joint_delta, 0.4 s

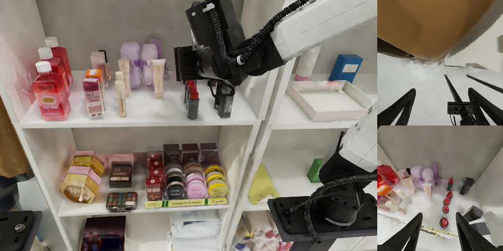R joints 51 79 38 10 36 18, 313 -78 164, 90 18 -41, 20 -98 1, 62. L joints 41 90 110 -89 18 36, 270 480 306, 46 -1 -89, 3 -100 3, 94. Camera -257 2 420, 79 -12 -61, -10 -99 5

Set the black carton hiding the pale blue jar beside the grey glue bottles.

R382540476598402441499
